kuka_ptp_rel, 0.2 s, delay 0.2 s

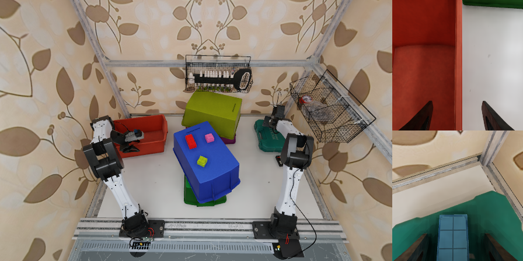R joints -10 136 110 -19 9 8, 611 -436 71, 65 -26 -71, -37 -93 1, 67. L joints 27 122 105 -80 36 110, 388 392 119, 17 -56 -81, -98 -19 -7, 61. Camera -146 47 888, 65 2 -76, 1 -100 -1

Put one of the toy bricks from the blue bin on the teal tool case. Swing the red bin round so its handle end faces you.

R: PTP_REL {A1 2.52, A2 -9.99, A3 -9.76, A4 -0.29, A5 -3.36, A6 -3.39}
R: GRIP(67.5)
L: PTP_REL {A1 -5.36, A2 -5.20, A3 -5.21, A4 15.10, A5 -4.18, A6 -22.56}
L: GRIP(61.4)
